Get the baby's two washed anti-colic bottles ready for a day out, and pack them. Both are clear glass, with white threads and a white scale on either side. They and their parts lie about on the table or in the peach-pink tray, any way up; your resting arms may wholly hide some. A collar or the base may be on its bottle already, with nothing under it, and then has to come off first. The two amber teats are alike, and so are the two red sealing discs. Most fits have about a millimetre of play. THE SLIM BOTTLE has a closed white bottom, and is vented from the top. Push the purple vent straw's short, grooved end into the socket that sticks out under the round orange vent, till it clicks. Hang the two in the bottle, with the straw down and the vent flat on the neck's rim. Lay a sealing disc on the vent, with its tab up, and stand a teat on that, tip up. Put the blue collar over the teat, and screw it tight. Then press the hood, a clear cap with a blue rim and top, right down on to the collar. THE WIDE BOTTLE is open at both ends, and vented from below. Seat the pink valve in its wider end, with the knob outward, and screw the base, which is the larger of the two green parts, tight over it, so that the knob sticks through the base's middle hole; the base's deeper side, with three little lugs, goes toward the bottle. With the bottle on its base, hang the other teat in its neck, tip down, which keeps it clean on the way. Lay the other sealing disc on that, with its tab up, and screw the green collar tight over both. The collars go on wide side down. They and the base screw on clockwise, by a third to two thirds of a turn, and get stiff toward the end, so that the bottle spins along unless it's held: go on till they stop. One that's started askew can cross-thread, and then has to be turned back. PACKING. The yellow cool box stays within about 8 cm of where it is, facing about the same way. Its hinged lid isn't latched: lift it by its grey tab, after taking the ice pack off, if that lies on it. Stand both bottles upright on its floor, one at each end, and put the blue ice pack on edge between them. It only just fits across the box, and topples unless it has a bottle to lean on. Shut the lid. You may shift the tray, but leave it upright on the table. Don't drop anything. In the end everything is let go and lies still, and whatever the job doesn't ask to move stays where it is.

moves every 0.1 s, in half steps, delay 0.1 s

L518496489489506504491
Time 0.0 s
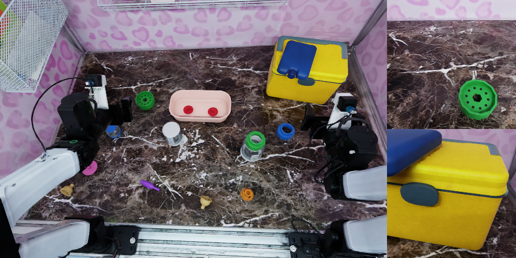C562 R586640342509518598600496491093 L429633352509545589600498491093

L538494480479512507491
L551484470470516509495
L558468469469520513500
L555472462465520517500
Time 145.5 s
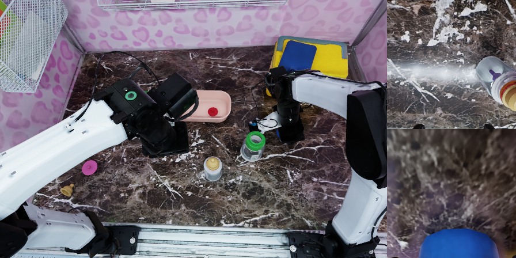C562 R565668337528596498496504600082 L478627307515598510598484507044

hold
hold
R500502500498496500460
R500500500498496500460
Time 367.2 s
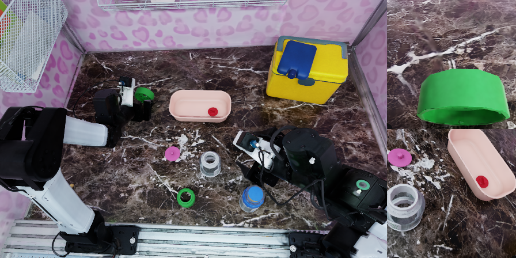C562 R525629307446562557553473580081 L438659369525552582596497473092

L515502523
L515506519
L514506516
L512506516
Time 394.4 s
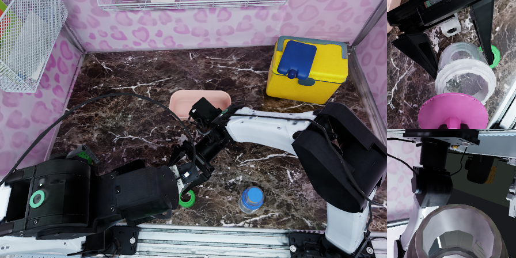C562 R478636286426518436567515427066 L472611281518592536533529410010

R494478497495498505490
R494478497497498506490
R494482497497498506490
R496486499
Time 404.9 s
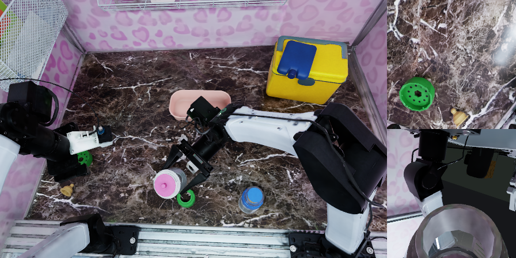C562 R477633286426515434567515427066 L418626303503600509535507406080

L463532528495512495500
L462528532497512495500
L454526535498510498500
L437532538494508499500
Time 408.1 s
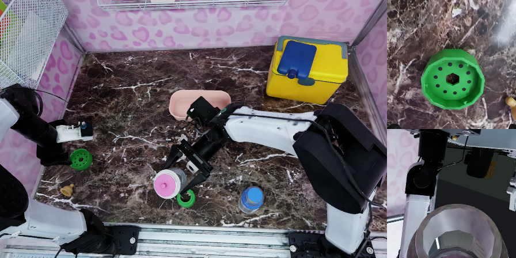C562 R477633286426515434567514427066 L392648317500600495530495405080

hold
L498522500
L498544500
L498558500
L497558504
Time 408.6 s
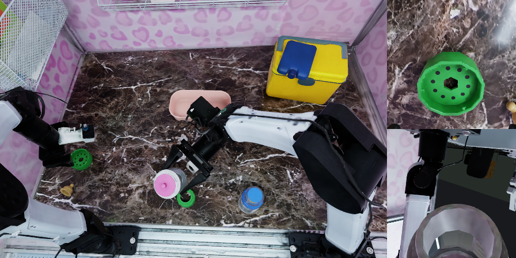C562 R477633286426515434567514427066 L393652316501600494530494405080

L494538509
L492528511
L494526511
L495530505
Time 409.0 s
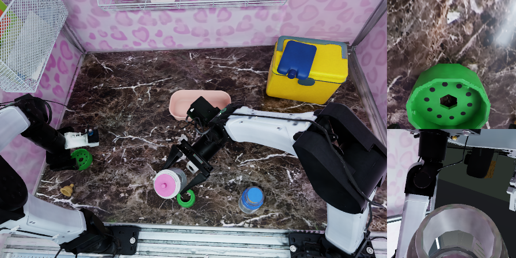C562 R477633286426515434567514427066 L393658316501600494530494405080

L497530504
L497524504
L497520506
L497520504
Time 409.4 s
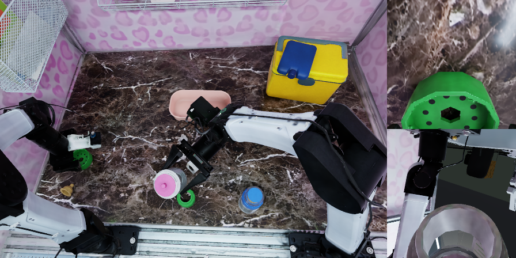C562 R477633286426515434567514427066 L392662317501600495530495405080

L500522502
L500520500
L500518500
L500512502
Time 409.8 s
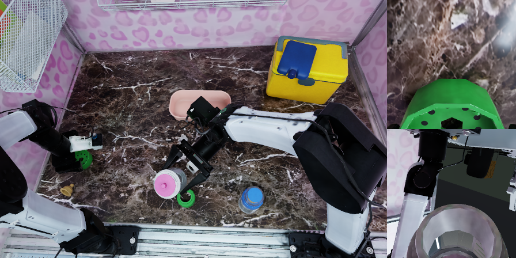C562 R477633286426515434567514427066 L392664317501600495530495405080

L500508502
L500506500
L500506498
L500506498
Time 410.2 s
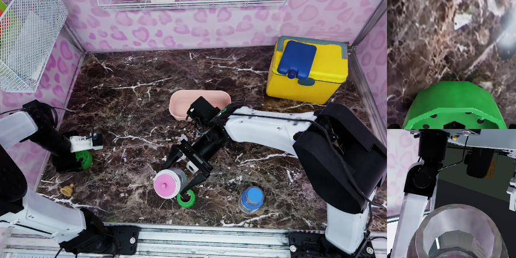C562 R477633286426515434567514427066 L392665317500600496530496405080

L500504498
hold
hold
L500500500500498500460
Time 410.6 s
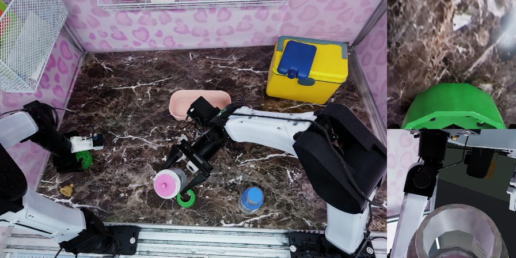C562 R477633286426515434567514427066 L392665317500600495530495405080

L500500500500498500460
L500500500500498500460
L500500500500498500460
L500500500500498500460
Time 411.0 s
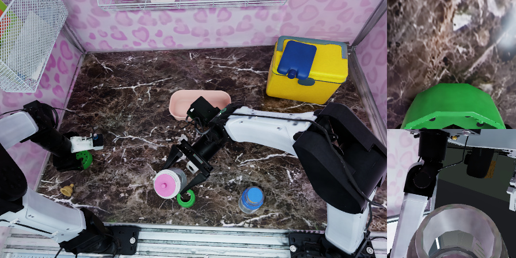C562 R477633286426515434567514427066 L392665317500600495530495405068

hold
hold
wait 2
L500472500
L500444500
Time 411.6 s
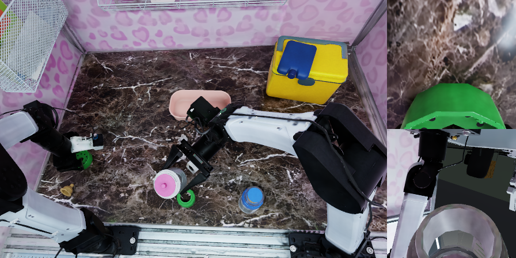C562 R477633286426515434567514427066 L392665317500600495531495405068

L502408498
L504380501502498500490
L520370489502490498490
L538378476501484494490
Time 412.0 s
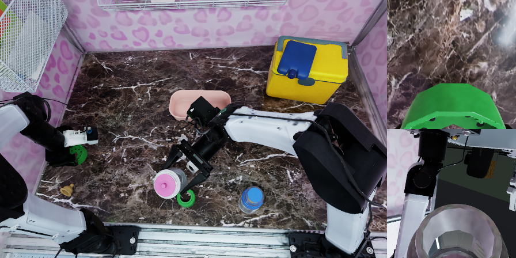C562 R477633286426515434567514427066 L392654318500600496532497405068

L566400458498474488490
L583414451499466484490
L591426452501460482490
L591432454503456482490
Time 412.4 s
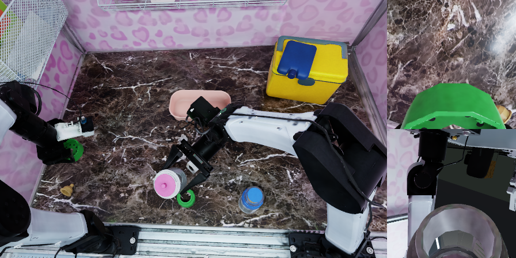C562 R477633286426515434567514427066 L399640314504600498543497410068

L573448461503460484490
L571454461503460484490
L576458458501458484490
L567462462500464486490
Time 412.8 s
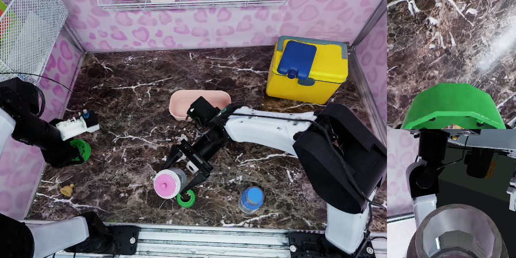C562 R477633286426515434567514427066 L410633310510600502559496419068

L571458461503462484490
L571456461503458484490
L563462464502462486490
L567458462503460484490
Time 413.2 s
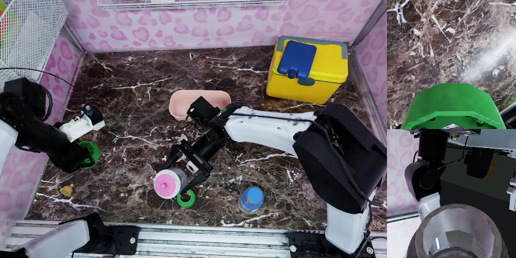C562 R477633286426515434567514427066 L420627305515599506571494430068

L569458463503456484490
L560460467504462486490
L564456468504460486490
L564452468507454485490
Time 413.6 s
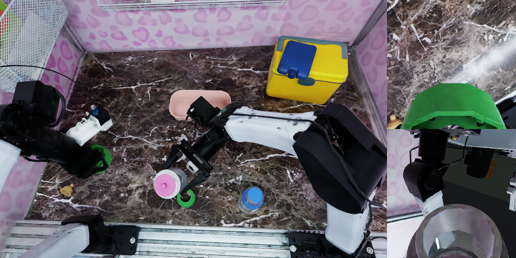C562 R477633286426515434567514427066 L430622300519598509581490442068

L555452474506458487490
L554446476508454487490
L552446476508450489490
L546452481509454491490
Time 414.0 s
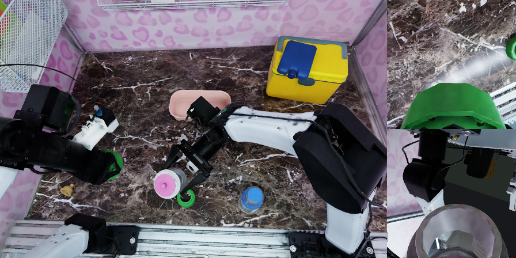C562 R477633286426515434567514427066 L441617294524596513588484455068

L546450481510450489490
L543448483512442490490
L538450488512448490490
L540448490514446488490
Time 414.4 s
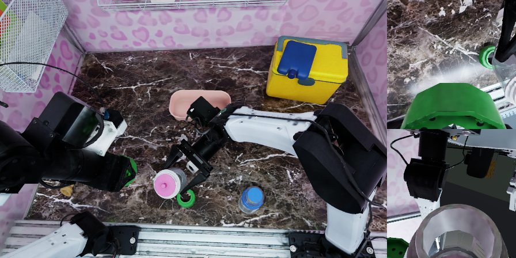C562 R477633286426515434567514427066 L452611288526595517592481467068

L541448495514440488490
L539452496514446490490
L543452497514444488490
L545452499514438488490
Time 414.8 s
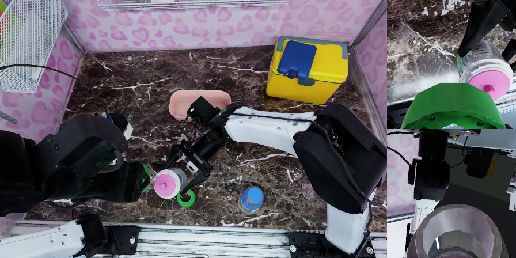C562 R477633286426515434567514427066 L461605283527594523596477483068

L534458501516448488490
L530476503516452486490
L519494507516454486490
L515496510516466488490
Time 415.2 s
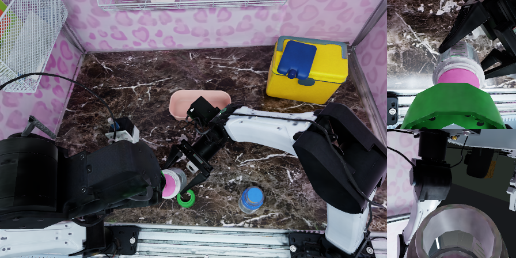C562 R477633286426515434567514427066 L469603279523593530597475502068

L510510514513474492490
L507514517513480492490
L505516517513486492490
L507510517513492492490
